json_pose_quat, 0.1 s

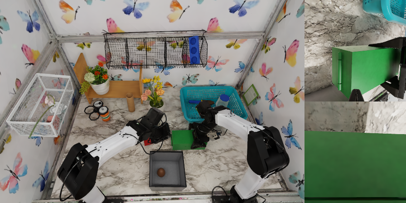R 286 -143 76, -5 39 -92, -100 -2 4, 79. L 280 -21 147, 26 -63 -74, 3 -76 65, 0. Camera -132 63 886, 65 -1 -76, -2 -100 -1
{"right": {"position": [0.286, -0.143, 0.076], "rotation": [0.125, -0.698, 0.687, 0.159], "gripper": 0.079}, "left": {"position": [0.280, -0.021, 0.147], "rotation": [0.344, 0.929, 0.062, 0.117], "gripper": 0.000}}

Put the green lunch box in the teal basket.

{"right": {"position": [0.289, -0.144, 0.085], "rotation": [0.139, -0.696, 0.687, 0.155], "gripper": 0.038}, "left": {"position": [0.279, -0.021, 0.157], "rotation": [0.352, 0.926, 0.056, 0.121]}}
